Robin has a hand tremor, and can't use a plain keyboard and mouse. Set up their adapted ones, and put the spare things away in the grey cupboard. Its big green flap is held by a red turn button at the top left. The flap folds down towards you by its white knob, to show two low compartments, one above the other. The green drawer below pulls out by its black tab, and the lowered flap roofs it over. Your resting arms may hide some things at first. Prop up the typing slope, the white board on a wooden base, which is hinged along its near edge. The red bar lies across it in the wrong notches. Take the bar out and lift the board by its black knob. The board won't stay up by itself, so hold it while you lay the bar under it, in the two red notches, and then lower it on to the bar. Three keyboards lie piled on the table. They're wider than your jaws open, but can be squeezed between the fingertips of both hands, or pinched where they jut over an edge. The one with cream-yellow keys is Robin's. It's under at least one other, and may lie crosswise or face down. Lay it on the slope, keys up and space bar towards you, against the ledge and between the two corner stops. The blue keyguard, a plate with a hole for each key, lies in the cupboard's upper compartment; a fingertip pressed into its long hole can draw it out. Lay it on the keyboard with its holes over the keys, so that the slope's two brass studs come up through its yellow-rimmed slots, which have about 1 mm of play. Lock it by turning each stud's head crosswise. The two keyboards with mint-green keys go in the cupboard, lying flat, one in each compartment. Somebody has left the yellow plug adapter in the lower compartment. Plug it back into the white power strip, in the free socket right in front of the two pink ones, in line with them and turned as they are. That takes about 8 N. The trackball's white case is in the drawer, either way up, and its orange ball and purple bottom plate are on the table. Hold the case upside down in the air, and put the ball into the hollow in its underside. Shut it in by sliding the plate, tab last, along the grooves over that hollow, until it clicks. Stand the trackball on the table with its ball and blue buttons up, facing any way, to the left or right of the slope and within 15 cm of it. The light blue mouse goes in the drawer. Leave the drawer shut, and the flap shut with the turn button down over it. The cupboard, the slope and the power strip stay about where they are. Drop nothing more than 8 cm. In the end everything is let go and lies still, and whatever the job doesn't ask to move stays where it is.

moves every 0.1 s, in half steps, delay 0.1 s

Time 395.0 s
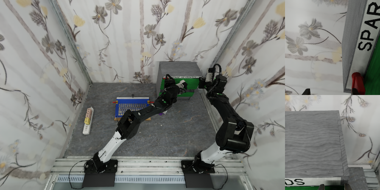C551 R611645410497527596600500503021 L545638404497493600510599507049

L514552474485500521513
L515562478483498523516
L516576483480498526510
L515580496480498526506
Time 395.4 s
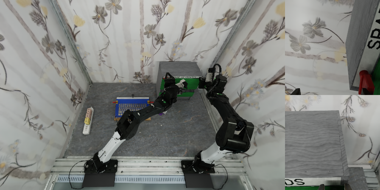C551 R611645410497527596600500503021 L545636403497492600512599509066

L514586507479498528500
L515586509479498528500
L512586515480498528500
L519588516480500526500
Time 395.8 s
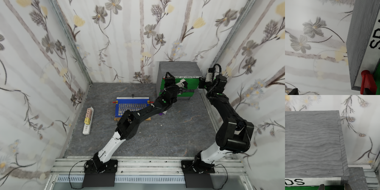C551 R611645410497527596600500503021 L545636403496492600512599508068

L518588522480500526500
L518590520480500526500
L516584523480502528500
L513576526480502528500
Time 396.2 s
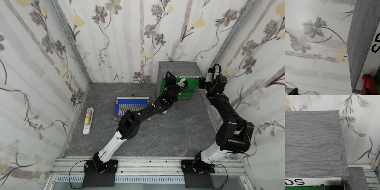C551 R611645410497527596600500503021 L546635404495492600512599508069

L513578526480502528500
L512580522480502526500
L509580518482502525500
L509580518481502524500
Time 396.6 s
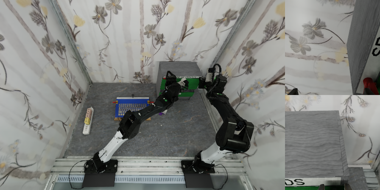C551 R611645410497527596600500503021 L546635405495493600511599508069

L507580519483502523500
L509580518483502523500
L509580518483502523500
L507580519483502523500
L507580519483502523500
L507580519483502523500
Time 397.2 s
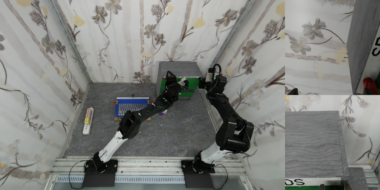C551 R611645410497527596600500503021 L546635405495493600510599508069

L509580518483502523500
L509580518483502523500
L507580519483502523500
L500500500500500500500
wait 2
L501504502
L501502502499500502495
L500498500499500502495
L500492500498500501494
L499486498500500500494
L503488479497502505494
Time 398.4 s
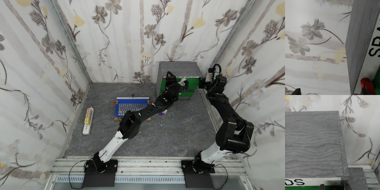C551 R611645410497527596600500503021 L547636405496494600509599506061

L506490459494502508494
L506490443491502513494
L501488434488500516494
L503496433490500515494
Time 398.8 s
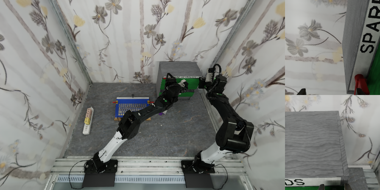C551 R611645410497527596600500503021 L547638403497496600505600504051

L505502439492500510495
L492472453505498495511
L480428464515494478513
L478398471521494470507
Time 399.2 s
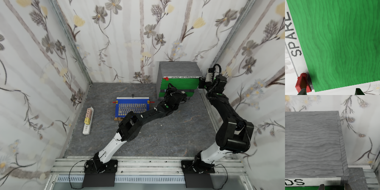C551 R611645410497527596600500503021 L550658398499511599484598489055

L476378481524492465509
L479370489525492462509
L478370493525492462505
L481372491526494464500
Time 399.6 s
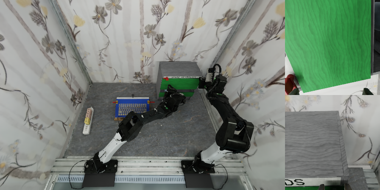C551 R611645410497527596600500503021 L550661397499512599483598488067

L483376492526494464508
L483380498524494465508
L482386503524494467505
L483390507522494467500
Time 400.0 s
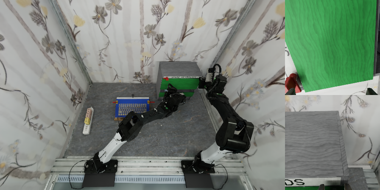C551 R611645410497527596600500503021 L549660398499511599484598489075

L486390504522496467500
L489390499523496469500
L492386492523498469500
L493386489523498469500
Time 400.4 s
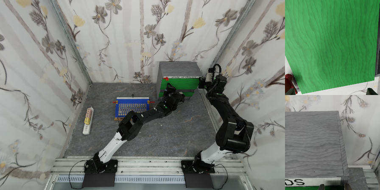C551 R611645410497527596600500503021 L548661400497511599485598489075

L493386489523498469500
L491386490523496469500
L493392489521498470500
L493402489518498475500
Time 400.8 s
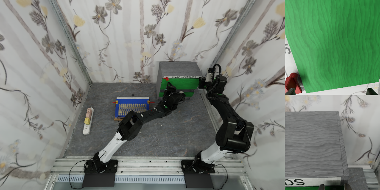C551 R611645410497527596600500503021 L548658400498508600489599491075

L491422488513498480500
L489440490510498485500
L490456492508498490500
L495480497
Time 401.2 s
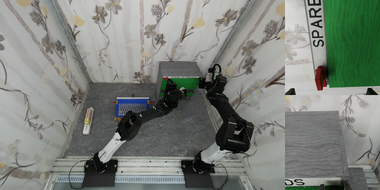C551 R611645410497527596600500503021 L547648399497502600498600498075

hold
L502518501497500505500
L504520501495500505500
L505520503495500505500
L503518503495500505500
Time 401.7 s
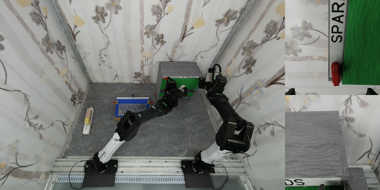C551 R611645410497527596600500503021 L547645399497500600501600500075

L503516503
L504516501
L504514501
L503512503
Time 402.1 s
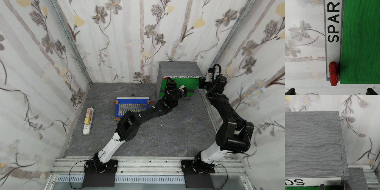C551 R611645410497527596600500503021 L547645399497501600499600499075

L503510503
L502510501
L504512501
L502512501
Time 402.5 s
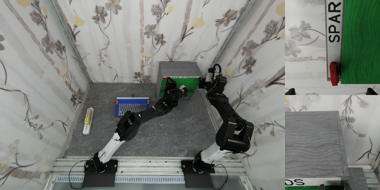C551 R611645410497527596600500503021 L547645399497501600499600499075

L502512501
L502512501
L502510501
L501506502
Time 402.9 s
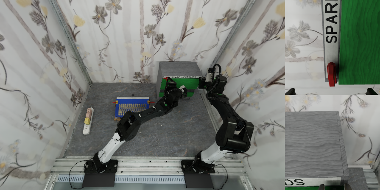C551 R611645410497527596600500503021 L547646399497502600499600498075

hold
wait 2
L500500508
L499502519
L501504527
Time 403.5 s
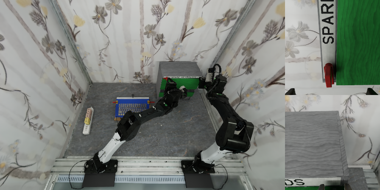C551 R611645410497527596600500503021 L547647399497502600499600498075

L500504531
L495502528
L495498528
L496494524
